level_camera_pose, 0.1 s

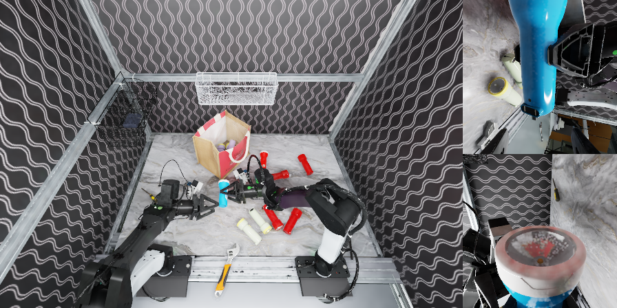R -31 742 382, -98 20 1, 20 98 -2, 33. L -72 726 313, 93 33 15, 33 -94 2, 59. Camera 891, 0 78 63, 100 0 0
R492685346402520501520598498033 L482681328593533515533406502059

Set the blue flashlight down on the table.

R492686346402520501520598497000 L485683333592534520535406501060
